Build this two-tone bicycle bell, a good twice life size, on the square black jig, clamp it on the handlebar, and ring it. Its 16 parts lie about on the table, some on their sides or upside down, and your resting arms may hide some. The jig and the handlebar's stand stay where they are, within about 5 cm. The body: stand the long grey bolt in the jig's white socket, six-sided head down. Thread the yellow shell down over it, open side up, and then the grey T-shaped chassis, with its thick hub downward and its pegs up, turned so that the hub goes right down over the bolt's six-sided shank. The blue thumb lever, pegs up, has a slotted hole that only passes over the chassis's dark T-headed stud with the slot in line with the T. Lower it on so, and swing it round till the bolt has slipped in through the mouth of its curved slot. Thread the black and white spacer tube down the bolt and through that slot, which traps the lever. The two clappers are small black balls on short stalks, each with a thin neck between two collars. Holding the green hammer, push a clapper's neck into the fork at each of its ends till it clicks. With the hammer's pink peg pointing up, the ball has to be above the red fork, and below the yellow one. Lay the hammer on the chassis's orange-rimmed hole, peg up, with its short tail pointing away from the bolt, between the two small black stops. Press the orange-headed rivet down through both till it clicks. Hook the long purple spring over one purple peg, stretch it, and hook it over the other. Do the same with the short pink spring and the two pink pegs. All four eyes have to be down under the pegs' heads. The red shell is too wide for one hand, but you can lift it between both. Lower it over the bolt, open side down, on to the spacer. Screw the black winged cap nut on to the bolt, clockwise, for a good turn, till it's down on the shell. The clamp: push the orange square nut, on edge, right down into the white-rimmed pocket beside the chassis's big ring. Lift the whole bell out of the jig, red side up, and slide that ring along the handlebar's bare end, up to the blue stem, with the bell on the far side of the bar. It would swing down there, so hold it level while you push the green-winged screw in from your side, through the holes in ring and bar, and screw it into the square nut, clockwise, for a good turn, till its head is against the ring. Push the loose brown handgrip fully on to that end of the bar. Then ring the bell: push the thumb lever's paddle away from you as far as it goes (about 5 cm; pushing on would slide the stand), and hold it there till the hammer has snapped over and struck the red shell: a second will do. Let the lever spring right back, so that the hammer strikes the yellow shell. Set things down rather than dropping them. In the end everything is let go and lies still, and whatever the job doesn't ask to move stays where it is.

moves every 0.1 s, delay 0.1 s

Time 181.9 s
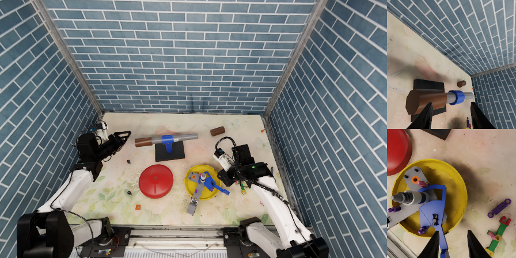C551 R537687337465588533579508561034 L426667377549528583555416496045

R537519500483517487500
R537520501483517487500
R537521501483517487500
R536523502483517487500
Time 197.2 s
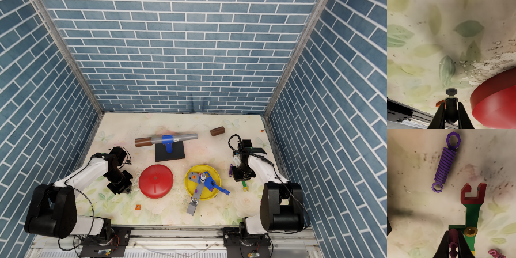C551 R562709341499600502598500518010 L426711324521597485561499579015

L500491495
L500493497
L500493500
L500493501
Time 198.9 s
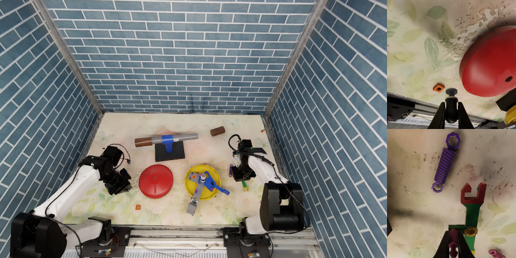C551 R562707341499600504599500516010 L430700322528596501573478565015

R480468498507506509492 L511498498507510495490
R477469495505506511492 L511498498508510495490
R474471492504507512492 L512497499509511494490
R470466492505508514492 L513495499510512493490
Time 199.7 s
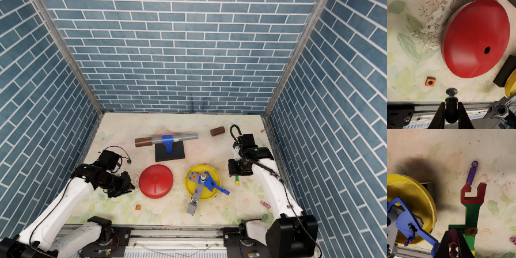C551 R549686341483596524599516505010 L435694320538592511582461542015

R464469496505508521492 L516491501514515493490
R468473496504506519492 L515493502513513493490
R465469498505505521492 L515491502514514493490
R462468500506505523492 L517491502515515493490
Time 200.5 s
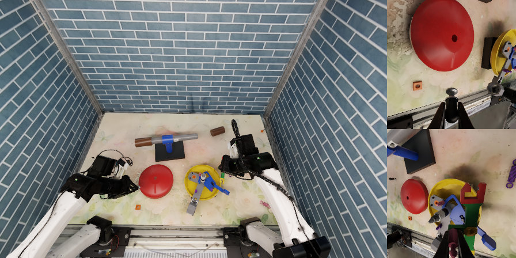C551 R533672339457584534588547496010 L441687318551583522584446510015

R463469503505501523492 L517489503516515493490
R460467503504501525492 L518487504518516492490
R467472503504500521492 L516490504515513493490
R464473502503498523492 L518488504516514493490
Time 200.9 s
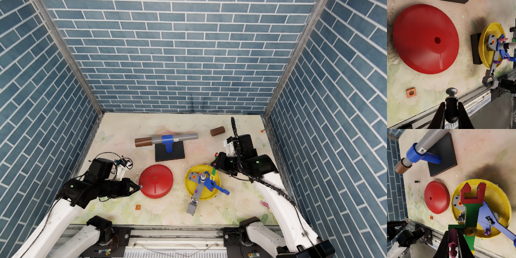C551 R524665339444574538578562495010 L444684317558577526581442492015

R461474501501497525492 L519486504518516493490
R454474499500494528492 L521483504521518492490
R451473498499493530492 L522481504524519491490
R451472498498491530492 L522480503524519491490
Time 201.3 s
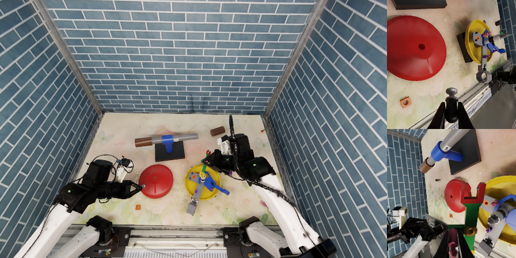C551 R513660339430561536564577495010 L448680317565570529576441473015

R451471498497489530492 L523479503525519491490
R450472498496487529492 L523477503526519491490
R450476498495486528492 L523477503526519491490
R451480496494484527492 L523476503527519491490
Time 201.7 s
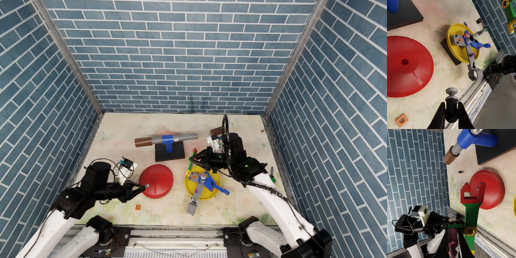C551 R500655339414543528543590494010 L453675316574560530566445449015

R452480495495482526492 L523476503527519491490
R453481493495480525492 L523475502528518490490
R454482492495479523492 L522474502528518490490
R457489490496478521492 L521474501528517490490
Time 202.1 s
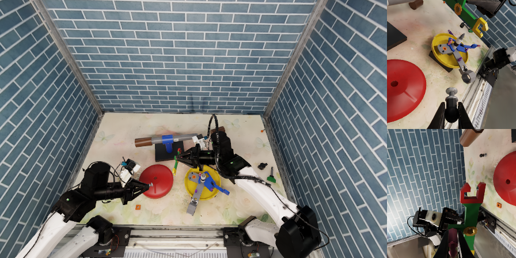C551 R486655340404526512525596488010 L458671315582550529553454429015

R463493489497479518492 L520475502526516491490
R471495488498481516492 L517478501523514491490
R478495488500484513492 L515480501520512492490
R483495488501486511492 L513482501518510493490
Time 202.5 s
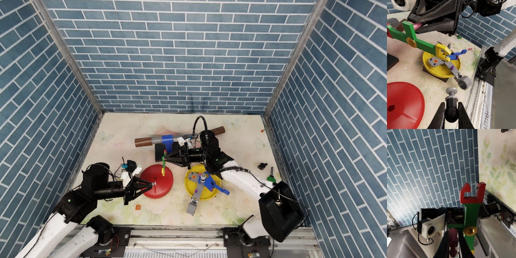C551 R475656340401513494514597482010 L462666315588540527541466415015

R485497488502487510492 L512484500516509494490
R488498489502489508492 L511486501514508494490
R489498490502490507492 L509489501512507495490
R491497490502491507492 L509490501510506495490
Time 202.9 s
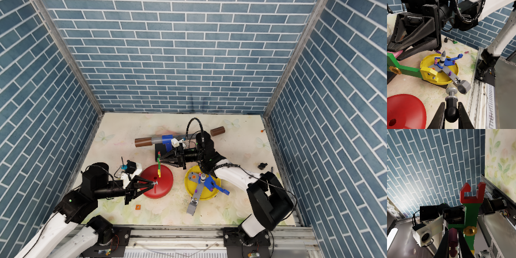C551 R470658339401507485510598480010 L464662315591534525535474410015

R491497491503491506492 L509491501510506495490
R491497492503492506492 L509491501509506495490
R494495493503494505492 L507494501508505496490
R496492493504495505492 L506496502507504496490
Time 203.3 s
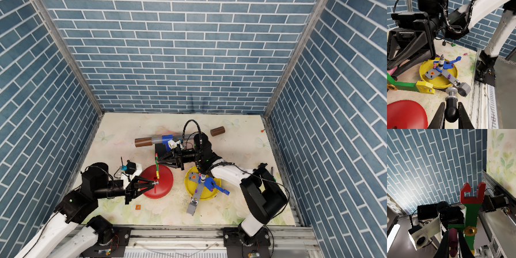C551 R468660339402504480508597478010 L465661315592531524532478408015

R497490494505496505492 L506498502506504497490
R497491494505496504492 L506497502505503497490
R497493494504496504492 L505496502505503497490
R497494494504496503492 L505496502505503497490
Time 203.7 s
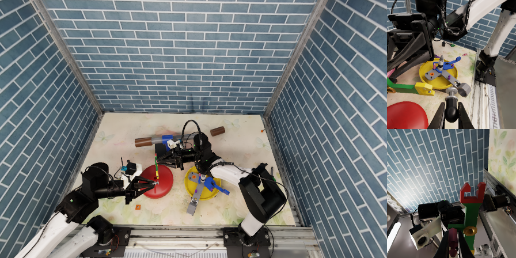C551 R467659339402503479507598479010 L465661315592531523531479407015

R498496495503497503492 L505496502505503497490
R499497497502498502492 L504496502504502497490
L503496502503502498490
L502496501503501498490
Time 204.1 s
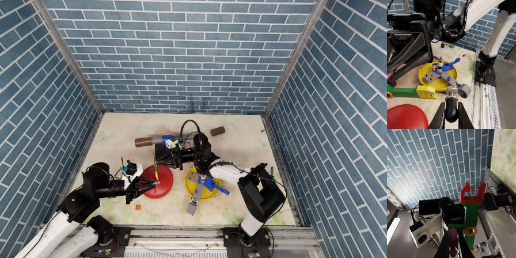C551 R467658337403501476505598482010 L466661315593529522529480406015

L501497501
hold
hold
hold
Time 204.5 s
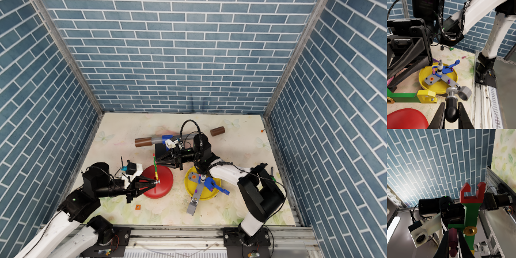C551 R467658337403500476505598483010 L467660316594527522528482406015

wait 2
L499501501499500501490
L498501503
L497502505499500502490
L496502506498500503490
L497501505
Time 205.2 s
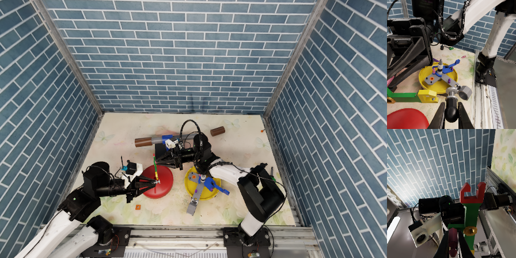C551 R467658337403500476505598482010 L466661317593528522528482406015

L498497502
L499493501
L498492503
L498492504
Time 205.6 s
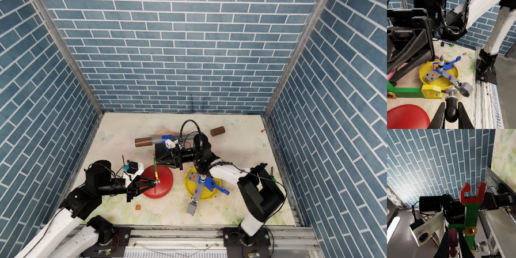C551 R467658337403500476505598482010 L466663317593530521527481406015

L498493505
L499493505
L499492505
L499492505
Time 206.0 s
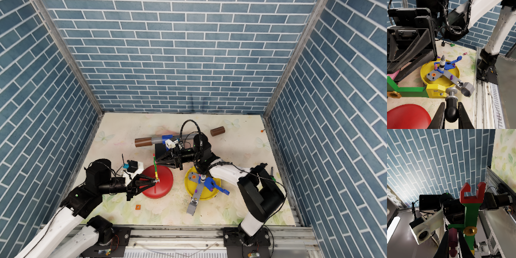C551 R467658337403500476505598482010 L465663318593531521528481406015

L498491505
L498491505
L499491505
L499491503
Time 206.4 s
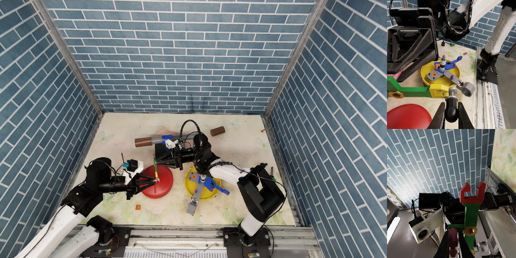C551 R467658337403500476505598482010 L465663319593530520527480406015

L499491503
L499491503
L499491503
L499493502
